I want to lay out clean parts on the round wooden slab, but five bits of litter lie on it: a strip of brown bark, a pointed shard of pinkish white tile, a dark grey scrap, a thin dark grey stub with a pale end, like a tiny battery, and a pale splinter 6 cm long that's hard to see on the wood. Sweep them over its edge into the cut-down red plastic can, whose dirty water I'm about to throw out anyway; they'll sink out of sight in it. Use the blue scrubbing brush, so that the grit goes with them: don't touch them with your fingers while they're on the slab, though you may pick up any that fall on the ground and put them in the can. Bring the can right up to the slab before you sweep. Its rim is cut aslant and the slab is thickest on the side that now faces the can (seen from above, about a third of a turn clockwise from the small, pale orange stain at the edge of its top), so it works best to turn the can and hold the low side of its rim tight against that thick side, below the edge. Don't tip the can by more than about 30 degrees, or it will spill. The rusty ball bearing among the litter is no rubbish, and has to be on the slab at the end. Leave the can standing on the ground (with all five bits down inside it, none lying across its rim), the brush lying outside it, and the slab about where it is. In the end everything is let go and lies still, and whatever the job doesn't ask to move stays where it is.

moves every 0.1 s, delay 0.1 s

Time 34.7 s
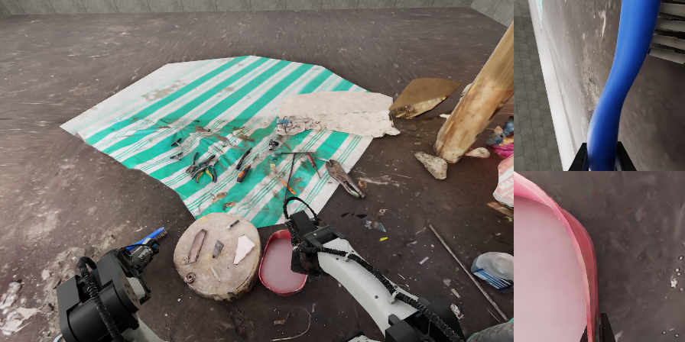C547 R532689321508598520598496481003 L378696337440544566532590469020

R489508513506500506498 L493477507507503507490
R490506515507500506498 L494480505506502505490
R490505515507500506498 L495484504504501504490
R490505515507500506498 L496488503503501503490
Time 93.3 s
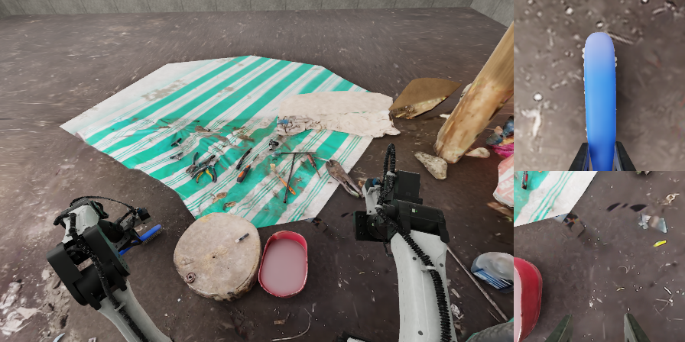C547 R565650332502589546600501495040 L389700350530592525563500423020

hold
hold
hold
hold
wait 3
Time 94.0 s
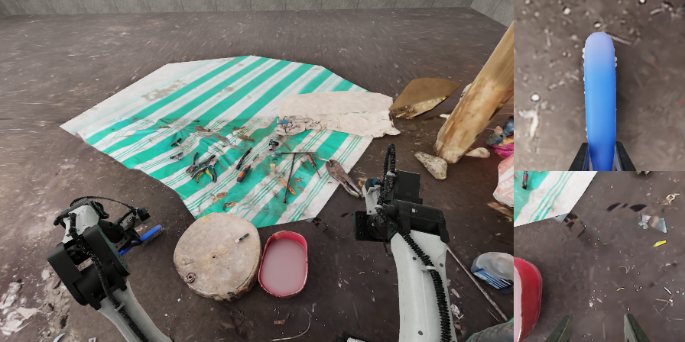C547 R565650332502589546600501495040 L390700350531592525563499423020

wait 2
L516471488494499495490
L532444475488499490490
L524425481492497496490
L512414490498496505490
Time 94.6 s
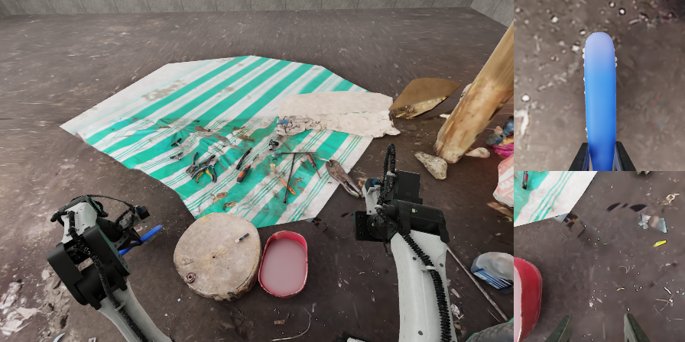C547 R565650332502589546600501495040 L394693347537591518563490423020

L499404512511493517490
L491399528520491526490
L517426522516490522490
L540454514510490516490
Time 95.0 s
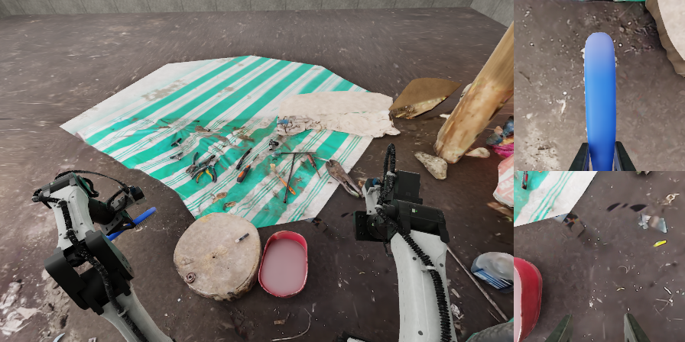C547 R565650332502589546600501495040 L395667353522592531566510425020

L560483503503489510490
L564497501500488507490
L561501501500487508490
L558498503502486509490
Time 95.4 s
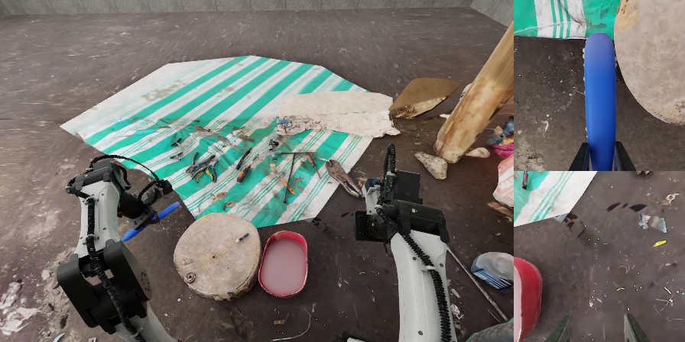C547 R565650332502589546600501495040 L422667350520595525567506426020

L558495503503487510490
L558495503504487510490
L560496504505491509490
L561499504505494507490
